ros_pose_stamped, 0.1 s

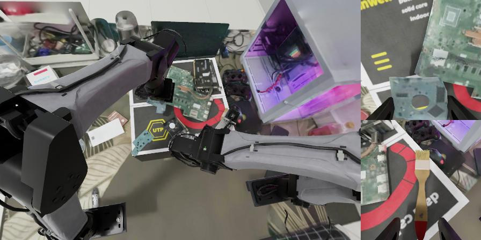R 209 -120 39, 50 -42 -75, -63 -78 2, 51. L 366 68 61, 16 -4 -99, -24 -97 0, 69. Camera 91 65 565, 33 -12 -94, -15 -99 7
right_pose: {position: {x: 0.2087, y: -0.1200, z: 0.0392}, orientation: {x: 0.883, y: -0.310, z: 0.329, w: 0.125}}
right_gripper: {position: 0.0509}
left_pose: {position: {x: 0.3657, y: 0.0685, z: 0.0609}, orientation: {x: 0.989, y: -0.123, z: 0.082, w: 0.010}}
left_gripper: {position: 0.0688}

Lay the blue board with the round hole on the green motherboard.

right_pose: {position: {x: 0.2087, y: -0.1201, z: 0.0392}, orientation: {x: 0.883, y: -0.310, z: 0.329, w: 0.126}}
right_gripper: {position: 0.0503}
left_pose: {position: {x: 0.3871, y: 0.0477, z: 0.0615}, orientation: {x: 0.989, y: -0.125, z: 0.080, w: 0.007}}
left_gripper: {position: 0.0616}
